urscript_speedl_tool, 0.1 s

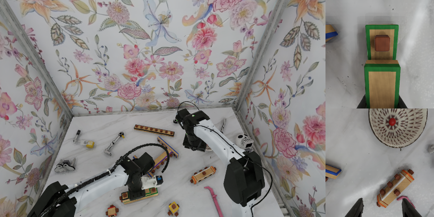R 148 724 431, 23 97 13, 92 -17 -35, 49. L -126 814 261, 4 100 -1, 25 -2 -97, 31. Camera 866, -2 72 70, 100 2 0

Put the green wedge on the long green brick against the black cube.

speedl(in_tool([0.000, 0.000, 0.000, 0.00, 0.00, 0.00]), a=5) # right
rq_move(122) # right
speedl(in_tool([-0.025, 0.012, 0.025, -0.24, -0.31, 0.00]), a=5) # left
rq_move(255) # left
